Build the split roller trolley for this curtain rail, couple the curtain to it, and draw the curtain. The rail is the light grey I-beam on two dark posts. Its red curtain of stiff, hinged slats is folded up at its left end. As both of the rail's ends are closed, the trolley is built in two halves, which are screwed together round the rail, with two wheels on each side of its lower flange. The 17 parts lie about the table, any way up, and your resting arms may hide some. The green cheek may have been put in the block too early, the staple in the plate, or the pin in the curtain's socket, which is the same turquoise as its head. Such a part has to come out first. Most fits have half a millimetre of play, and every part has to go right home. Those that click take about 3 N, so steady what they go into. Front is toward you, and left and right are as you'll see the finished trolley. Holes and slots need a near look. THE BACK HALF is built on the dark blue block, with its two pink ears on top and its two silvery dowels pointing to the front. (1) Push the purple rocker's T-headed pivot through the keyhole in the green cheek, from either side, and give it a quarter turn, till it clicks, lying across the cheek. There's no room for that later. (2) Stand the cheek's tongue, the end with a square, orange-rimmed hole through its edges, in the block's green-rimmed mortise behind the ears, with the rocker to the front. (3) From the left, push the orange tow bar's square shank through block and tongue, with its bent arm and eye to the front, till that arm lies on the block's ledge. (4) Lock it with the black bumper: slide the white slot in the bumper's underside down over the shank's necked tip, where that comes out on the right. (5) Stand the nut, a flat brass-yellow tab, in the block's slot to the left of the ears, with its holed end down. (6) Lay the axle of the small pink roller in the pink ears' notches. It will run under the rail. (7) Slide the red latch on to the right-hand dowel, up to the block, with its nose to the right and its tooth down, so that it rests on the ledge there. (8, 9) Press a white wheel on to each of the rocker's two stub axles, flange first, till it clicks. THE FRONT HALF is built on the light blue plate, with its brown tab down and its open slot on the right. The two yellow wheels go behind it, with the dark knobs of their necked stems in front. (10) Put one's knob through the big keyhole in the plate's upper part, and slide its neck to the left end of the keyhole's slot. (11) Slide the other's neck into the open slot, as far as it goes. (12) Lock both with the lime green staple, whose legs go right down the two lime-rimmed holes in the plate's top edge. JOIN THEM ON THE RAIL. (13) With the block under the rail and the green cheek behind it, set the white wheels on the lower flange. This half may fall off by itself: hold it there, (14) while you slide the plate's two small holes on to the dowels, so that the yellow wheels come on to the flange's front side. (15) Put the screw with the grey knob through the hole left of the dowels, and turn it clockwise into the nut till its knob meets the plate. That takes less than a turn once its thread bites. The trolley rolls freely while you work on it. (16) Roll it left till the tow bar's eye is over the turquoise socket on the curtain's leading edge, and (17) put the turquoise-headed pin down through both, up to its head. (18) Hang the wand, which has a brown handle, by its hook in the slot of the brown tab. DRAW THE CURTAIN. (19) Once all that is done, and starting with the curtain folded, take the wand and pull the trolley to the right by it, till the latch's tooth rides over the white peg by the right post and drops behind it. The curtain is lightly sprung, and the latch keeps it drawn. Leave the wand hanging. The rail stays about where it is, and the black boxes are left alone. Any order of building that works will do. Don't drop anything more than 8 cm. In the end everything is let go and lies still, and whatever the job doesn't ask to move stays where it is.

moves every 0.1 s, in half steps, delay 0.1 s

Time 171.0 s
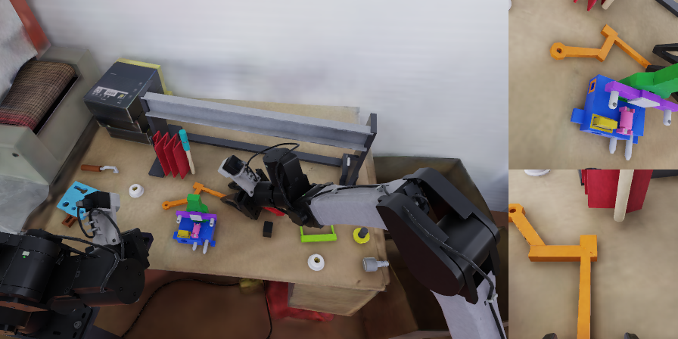C554 R481666348420550533537499593039 L450642310527567569589456508000

R473508503
R486504502
R492502499
R497504496
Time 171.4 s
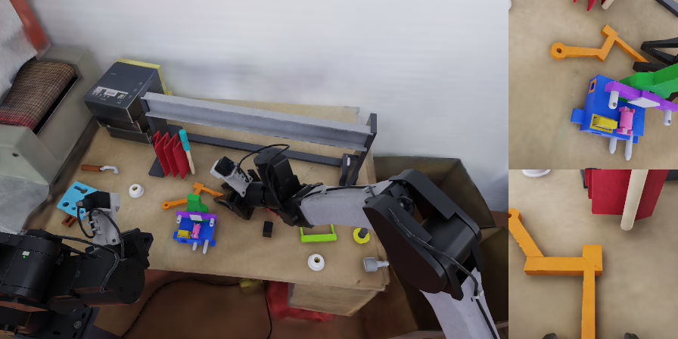C554 R479666349420550533538499593039 L450642310527567569589456508000

R497504494
R497504494
R497504494
R497504496
R497504496
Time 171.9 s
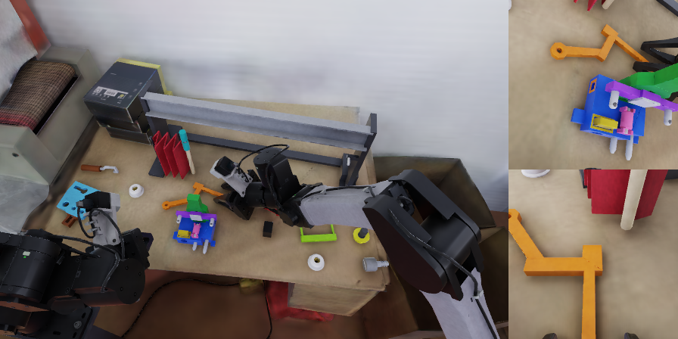C554 R478666349420550533538500592039 L450642310527567569589456508000

hold
hold
hold
hold
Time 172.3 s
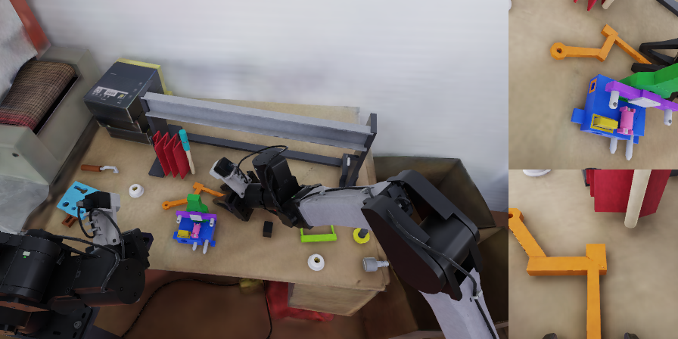C554 R478667349420550533538501592039 L450642310527567569590456508000

R500498500502498498460
R500498500502498498460
R500500500502498500483
R500498500502498500493
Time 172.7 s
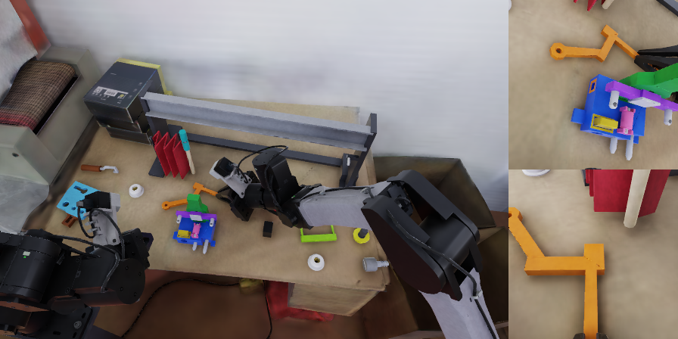C554 R478667349420550533538501592007 L450642310527567569590456508000

R500498500502498500493
R500498500502498500493
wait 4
L528494503502524502500
L558488507505548505500
L567478510511572511533
L566470508516588516533
